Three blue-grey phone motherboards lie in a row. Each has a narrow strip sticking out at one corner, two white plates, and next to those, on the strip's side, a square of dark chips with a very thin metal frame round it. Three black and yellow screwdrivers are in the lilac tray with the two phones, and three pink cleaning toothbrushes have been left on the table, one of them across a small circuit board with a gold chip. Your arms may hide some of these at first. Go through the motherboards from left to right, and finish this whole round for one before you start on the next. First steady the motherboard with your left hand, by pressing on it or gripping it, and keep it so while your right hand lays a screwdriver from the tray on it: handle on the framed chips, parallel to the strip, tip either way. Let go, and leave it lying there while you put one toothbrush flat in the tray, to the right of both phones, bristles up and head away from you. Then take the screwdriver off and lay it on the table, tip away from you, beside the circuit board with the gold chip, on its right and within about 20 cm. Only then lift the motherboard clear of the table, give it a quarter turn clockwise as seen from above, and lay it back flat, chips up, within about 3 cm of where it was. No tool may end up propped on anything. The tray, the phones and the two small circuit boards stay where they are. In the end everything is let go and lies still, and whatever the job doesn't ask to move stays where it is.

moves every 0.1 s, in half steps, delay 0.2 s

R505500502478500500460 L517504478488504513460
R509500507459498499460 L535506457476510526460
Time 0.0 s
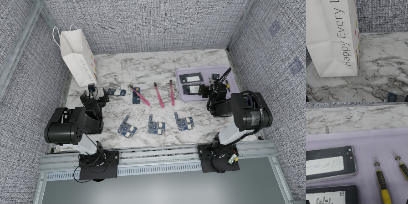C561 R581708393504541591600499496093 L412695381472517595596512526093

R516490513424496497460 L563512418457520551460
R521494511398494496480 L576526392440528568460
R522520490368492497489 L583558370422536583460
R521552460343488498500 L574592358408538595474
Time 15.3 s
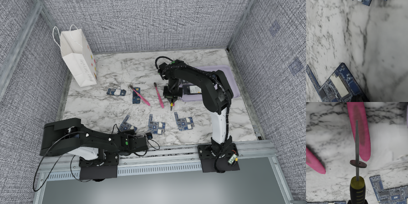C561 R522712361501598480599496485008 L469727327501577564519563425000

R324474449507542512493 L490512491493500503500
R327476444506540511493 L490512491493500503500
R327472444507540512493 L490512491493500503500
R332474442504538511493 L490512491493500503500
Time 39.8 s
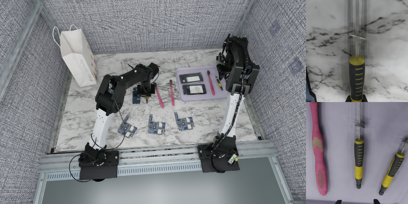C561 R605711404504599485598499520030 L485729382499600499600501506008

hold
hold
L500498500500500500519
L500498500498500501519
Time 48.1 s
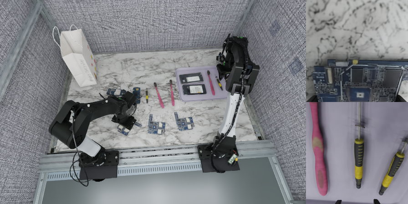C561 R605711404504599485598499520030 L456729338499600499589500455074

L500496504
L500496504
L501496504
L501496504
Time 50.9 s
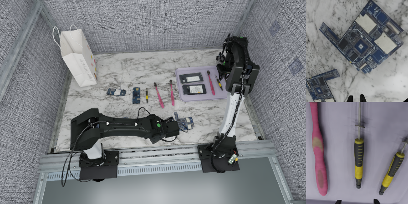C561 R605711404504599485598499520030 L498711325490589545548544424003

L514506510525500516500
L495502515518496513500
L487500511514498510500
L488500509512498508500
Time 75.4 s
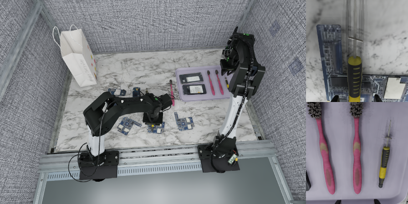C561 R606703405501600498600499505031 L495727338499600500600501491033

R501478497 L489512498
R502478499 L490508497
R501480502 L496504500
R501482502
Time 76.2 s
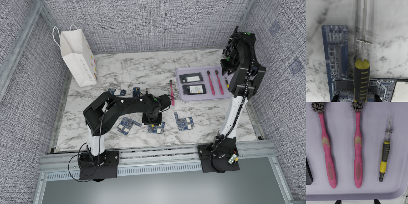C561 R606700404501600497600499505031 L494729338498600500600502491033

hold
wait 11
L502500499500500500467
L500500500500500500467
L502500499500500500486
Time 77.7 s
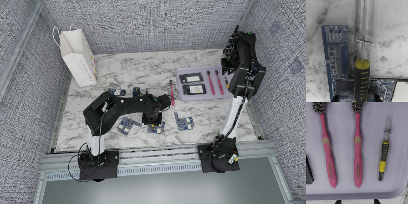C561 R606700404501600498600499505031 L494729338498600500600502491023

L500500500500500500492
L500500500500500500492
L500500500500500500492
L500486500
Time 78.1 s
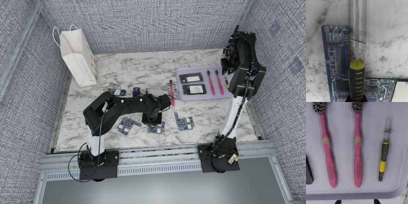C561 R606700404501600498600499505031 L494729338498600500600502491008

L500474500
L501444504
L507416512
L512412566504496494492
L510420612504490494492
L498446640500488500492
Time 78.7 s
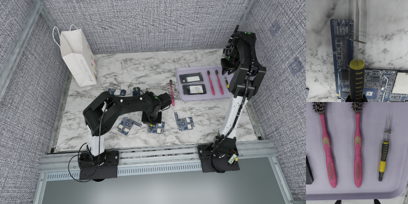C561 R606700404501600498600499505031 L493726338495600498599504491009

L486482638493492509492
L484504628489496511492
L491504628490496508492
L506514617500496500492
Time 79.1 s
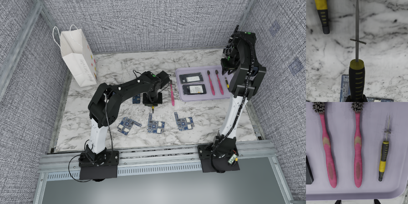C561 R606700404501600498600499505031 L494717363499600500600501501009

L518530604509496495492
L514544554507498495492
L515546528505500496492
L511534513506502498492
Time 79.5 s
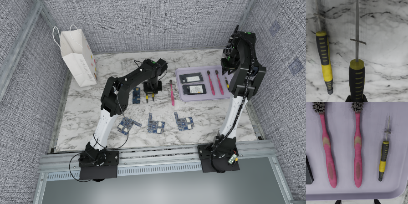C561 R606700404501600498600499505031 L495721382499600499600501506008

L507528506504502499492
L503524501500502500492
L502520499498502501492
L502514499
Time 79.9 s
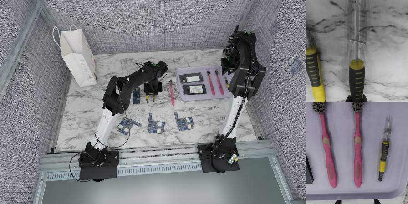C561 R606700404501600498600499505031 L495727383499600500600501506008

L503510501
L503508501
L503506503
L503506503
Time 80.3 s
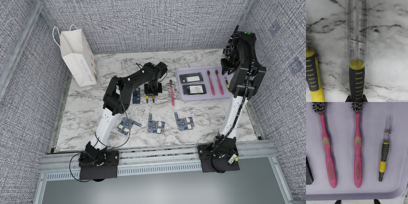C561 R606700404501600498600499505031 L495728383498600499600502506008

L503506503
L503506503
L503504501
hold
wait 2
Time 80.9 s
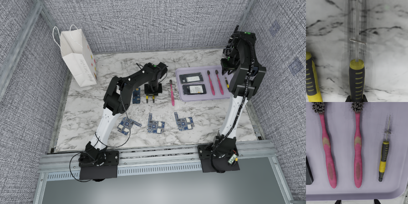C561 R606700404501600498600499505031 L495729383499600499600501505008

hold
L500498500500500500519
L500498500501500502519
R476502481500490500540 L500484500501500502515
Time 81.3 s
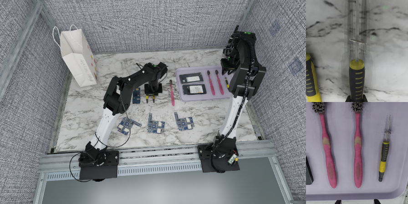C561 R606700404501600498600499505031 L495729384499600499600501505010

R450504465500480500540 L500470500
R404504434500462500540 L500434500
R374482422508450499523 L501400502
R359470417515442499513 L487360499
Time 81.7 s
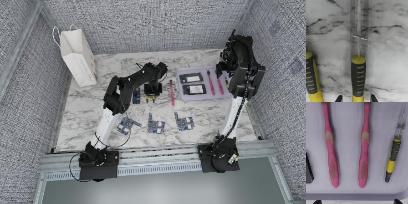C561 R601705400500600493599501510074 L495728383498600498600502505026

R358474419517440500500 L469334491501502502500
R362488420513440501500 L450364481
R363498415509440501500 L436396477499504503500
R363502411509442501500 L444436476
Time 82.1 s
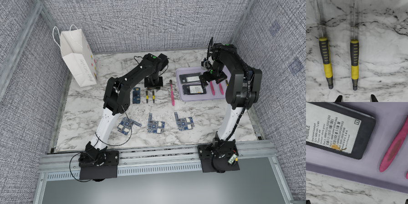C561 R577703385502600494591501541091 L496712385500600500600500505026

R362500407509442501500 L466458483
R364500406507444502500 L486468492
R366500407507446502500 L493470492
R368504407505448502500 L495468493
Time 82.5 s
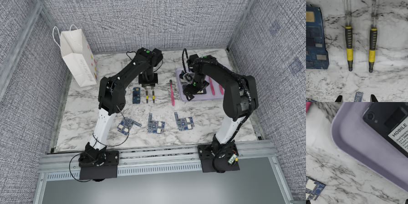C561 R553705371503600496571501570091 L489705383498600497600502504026

R371504402505450502500 L496466495
R369502402505450502500 L497468497
R371506403504452500500 L497474499
R372514410502456499500 L500486500
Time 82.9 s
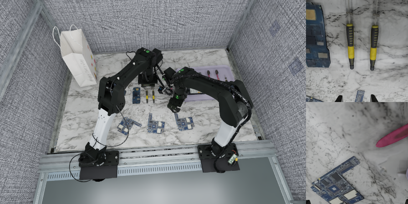C561 R528706355502600498542501591091 L488704382498600497600502503026

R370520417502460499500
R399528438502474499500
R425530454504488500500
R464520479
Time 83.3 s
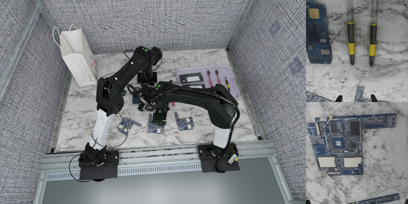C561 R505709339502600499514501599091 L488701382499600499600501503026

R487508499504506500500
R497498508504506500500
R500494506504506500500
R500496506
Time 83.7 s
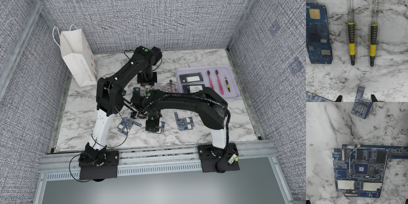C561 R498713334503600499508501600091 L488701382498600499600502503026

R502496506
R502496506
R501496504
hold
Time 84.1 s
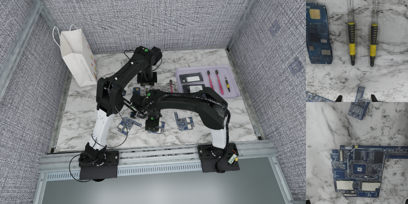C561 R497713335503600500510500599091 L488701382498600499600502503026

hold
hold
R493520503503498507500
R483542506506496515500
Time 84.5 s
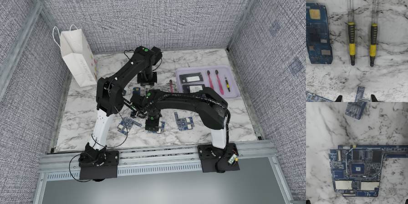C561 R498713335503600501511499599091 L488701382498600499600502503026

R494560502504496511500
R507564495501498504500
R507552495499498503500
R509546495497498499500
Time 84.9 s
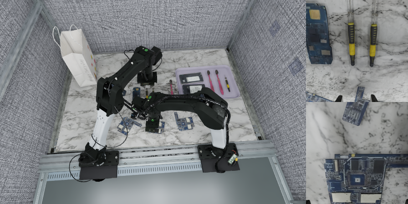C561 R497719335500600502511498599091 L488701382499600499600502503026

R511542494
R514538492495498493500
R516534492495498493500
R518530491495498491500
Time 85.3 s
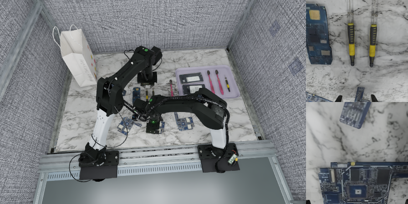C561 R497723335499600503511497599092 L488701383499600500600501503026

R518526491495498493500
R518522491495498493500
R516520492496498495500
R516518492496498495500
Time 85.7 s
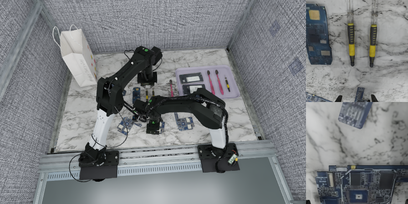C561 R498725335500600502511498599092 L488701383498600499600502503026

R516518492496498495500
R514518492496498495500
R512514493496498495500
R507510495
R504506499
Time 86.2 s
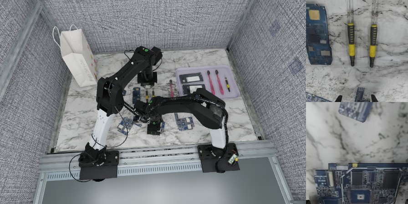C561 R499726334501600502511498599092 L488701383498600499600502503026

R504504499
R504504499
R504504499
R504504499
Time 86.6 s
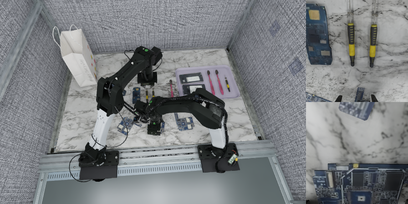C561 R499727334502600501510499599092 L488701383498600499600502503026

R504504499499500498471
R504504499499500498471
R503504497499500498484
R503504497499500498491
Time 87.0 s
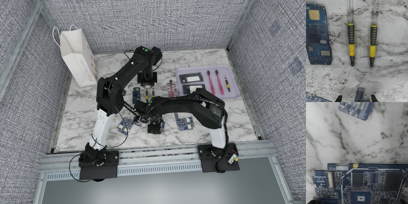C561 R499727334501600501510499599076 L488701383498600499600502503026

R503504497499500498491
R503504497499500498490
R503490497
R503476497
R502448499499508496490
R498422501499516498490
R488424507503554501490
R483438511503588503490
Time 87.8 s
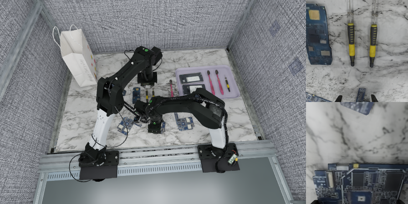C561 R500725334504600500511500599073 L488701383498600499600502503026

R483450513503614503490
R482458515505628502490
R485466516503646503490
R487476516503660501490
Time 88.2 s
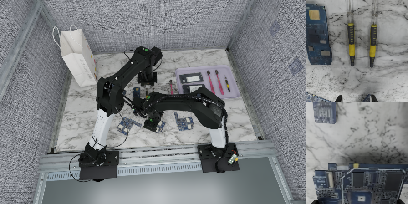C561 R499719335504600500546498589073 L488701383498600499600502503026

R488482519501664502490
R485484523502664506490
R480494525505630507490
R475506524505596509490
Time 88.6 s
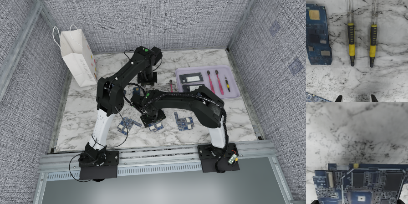C561 R499718336504600499593496536073 L488701383498600499600502503026

R475520518505554509490
R478530515505524509490
R488528509504510505490
R495526504
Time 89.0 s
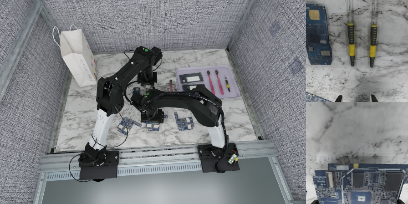C561 R497721337503600498600497493073 L488701383498600499600502503026

R497516503503504501490
R499510503503504501490
R497502503
R497498503
